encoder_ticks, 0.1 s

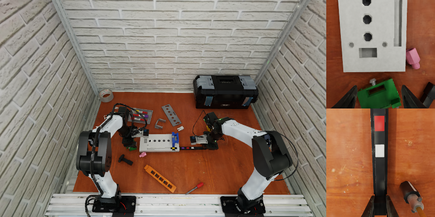R joints 21 101 63 -49 -10 -70, 285 -165 36, -2 19 -98, 100 2 -1, 16. L joints -3 100 66 -54 19 86, 308 234 57, 1 -33 -95, -100 -1 0, 64. Camera -118 80 895, 62 0 -78, 0 -100 1
2284,3193,2768,1492,1932,1250,16,2018,3191,2799,1438,2268,3031,64

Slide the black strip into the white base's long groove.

2284,3193,2768,1492,1931,1250,13,2020,3188,2793,1437,2276,3029,64
